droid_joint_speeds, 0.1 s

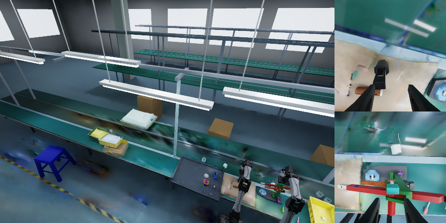R joints -6 108 119 -79 0 -2, 420 -242 261, 37 -3 -93, -7 -100 1, 40. L joints -13 135 132 -73 1 -23, 499 85 124, 22 -5 -97, 16 -98 9, 54. Camera -861 589 1754, 80 25 -54, 30 -95 0

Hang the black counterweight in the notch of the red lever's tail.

[0.00, 0.00, 0.00, 0.00, 0.00, 0.00, 0.55, 0.00, 0.00, 0.02, 0.00, 0.01, 0.01, 0.41]
